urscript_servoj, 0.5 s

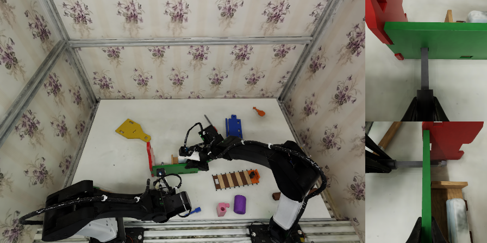R joints 37 105 63 -19 -36 -46, 265 28 76, -3 70 -71, 100 6 1, 11. L joints -73 76 30 -29 -44 -73, 174 132 45, 72 5 -69, 8 -100 2, 20. Camera -149 59 875, 64 -2 -77, -2 -100 0
servoj([0.6468, 1.8266, 1.1049, -0.3385, -0.6216, -0.7950]) # right
rq_move(225) # right
servoj([-1.2810, 1.3323, 0.5150, -0.5093, -0.7746, -1.2667]) # left
rq_move(202) # left

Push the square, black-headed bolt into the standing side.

servoj([0.6482, 1.8358, 1.0925, -0.3613, -0.6130, -0.7875]) # right
rq_move(255) # right
servoj([-1.1288, 1.3495, 0.4961, -0.3310, -0.7466, -1.0287]) # left
rq_move(237) # left
